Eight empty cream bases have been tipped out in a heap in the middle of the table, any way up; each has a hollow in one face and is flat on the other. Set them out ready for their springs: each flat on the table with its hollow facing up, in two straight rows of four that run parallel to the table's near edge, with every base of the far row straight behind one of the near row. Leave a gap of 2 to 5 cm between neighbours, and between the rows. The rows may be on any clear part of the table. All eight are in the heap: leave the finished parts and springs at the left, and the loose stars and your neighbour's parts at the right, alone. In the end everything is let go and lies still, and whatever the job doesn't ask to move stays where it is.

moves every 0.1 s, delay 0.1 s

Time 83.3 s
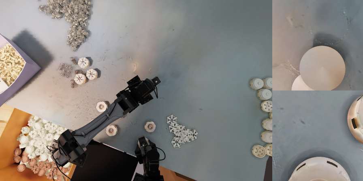C584 R505720203484586549595500532063 L508704280529588538556517419091

R502502498 L514545519501501502500
R501504497499500499490 L516541514500502501500
R501504497 L510528511
R502503497 L508517509
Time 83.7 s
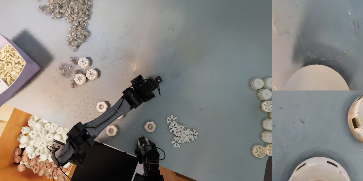C584 R505721203484586548595500532063 L511717283527589537555517418091

R502500499 L506506505
R502500499 L504501501
R502500499 L503502500
R502500499 L503503500
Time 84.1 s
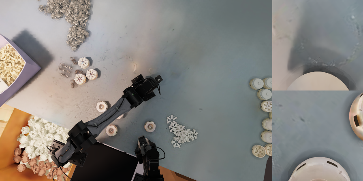C584 R505721203484587547595500532063 L512718284528588538555517419091

R502500499 L503503500
R502500499 L503503500
R502500499 L503503500
R502500499 L503503500
R502500499 L503503500
L503503500
R501500498 L503503500
R500500498 L502503500
